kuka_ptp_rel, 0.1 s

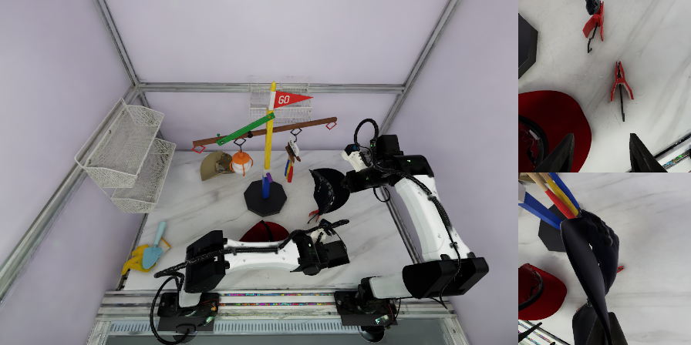R joints 3 81 93 -73 -17 -11, 319 -234 279, 43 31 -85, 36 -92 -16, 4. L joints -80 109 88 -49 -29 -42, 151 -111 131, 53 -22 -82, -52 -85 -11, 52. Camera -130 74 885, 64 -2 -77, -1 -100 1

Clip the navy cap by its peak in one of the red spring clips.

R: PTP_REL {A1 1.31, A2 -0.90, A3 -2.70, A4 1.96, A5 -0.40, A6 2.34}
R: GRIP(0.0)
L: PTP_REL {A1 -0.86, A2 -2.16, A3 -1.82, A4 0.77, A5 -1.65, A6 1.56}
L: GRIP(51.0)
